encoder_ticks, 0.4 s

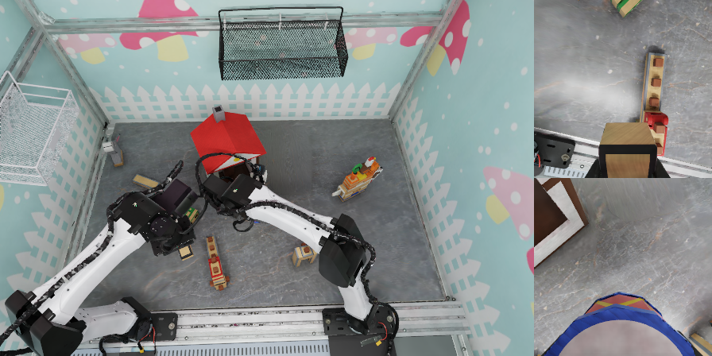R joints 55 115 106 -78 29 72, 292 -26 153, 42 -24 -87, -32 -94 10, 72. L joints -37 73 72 -81 0 -59, 178 173 180, 10 -7 -99, 38 -92 10, 31. Camera -105 -27 986, 51 -3 -86, -3 -100 2
2674,3355,3251,1165,2379,2863,72,1627,2878,2862,1127,2046,1373,31

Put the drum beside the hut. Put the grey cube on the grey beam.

2684,3343,3247,1154,2400,2896,32,1631,2883,2867,1148,2054,1399,0
